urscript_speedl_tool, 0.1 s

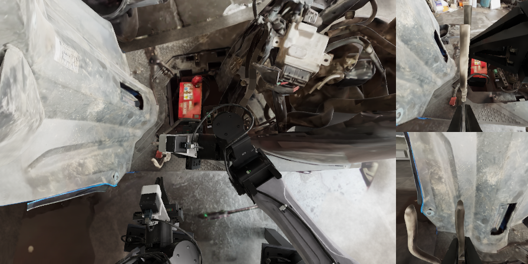R -116 550 65, -97 23 9, 7 -10 99, 9. L -124 573 -27, -9 38 92, 100 3 9, 5. Camera 785, -6 98 16, 100 6 0

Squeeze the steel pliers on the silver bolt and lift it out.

speedl(in_tool([0.006, -0.006, 0.003, 0.00, 0.00, 0.00]), a=5) # right
rq_move(255) # right
speedl(in_tool([0.000, 0.004, -0.001, -0.02, 0.00, -0.01]), a=5) # left
rq_move(239) # left
